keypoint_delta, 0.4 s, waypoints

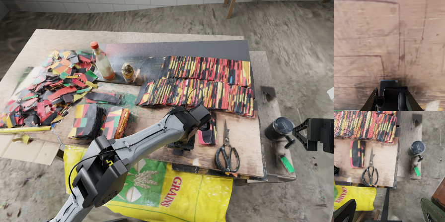R 360 386 159, 1 88 47, 100 2 -5, 92. L 49 674 227, 0 100 7, 99 2 -17, 37. Camera 700, 0 87 50, 100 0 0

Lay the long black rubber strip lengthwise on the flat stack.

R500500500500500500500500500 L500492499498499505507501503
